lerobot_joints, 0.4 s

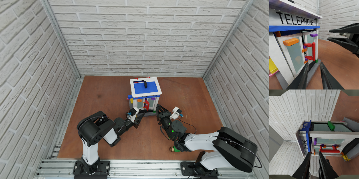R joints 51 83 18 66 30 88, 297 -78 200, 94 35 1, 2 -2 -100, 20. L joints -41 108 19 89 7 1, 291 23 141, 67 -74 0, -74 -67 -1, 28. Camera -121 68 897, 62 0 -78, 1 -100 1
{"right_j1.pos": 51.1, "right_j2.pos": 82.5, "right_j3.pos": 17.8, "right_j4.pos": 65.6, "right_j5.pos": 29.8, "right_j6.pos": 88.0, "right_grip.pos": 22, "left_j1.pos": -41.0, "left_j2.pos": 108.1, "left_j3.pos": 18.8, "left_j4.pos": 88.7, "left_j5.pos": 6.8, "left_j6.pos": 0.6, "left_grip.pos": 32}

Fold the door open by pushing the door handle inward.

{"right_j1.pos": 51.5, "right_j2.pos": 83.6, "right_j3.pos": 17.7, "right_j4.pos": 66.3, "right_j5.pos": 30.2, "right_j6.pos": 79.8, "right_grip.pos": 21, "left_j1.pos": -41.1, "left_j2.pos": 103.3, "left_j3.pos": 18.4, "left_j4.pos": 77.0, "left_j5.pos": 4.0, "left_j6.pos": 0.2, "left_grip.pos": 32}
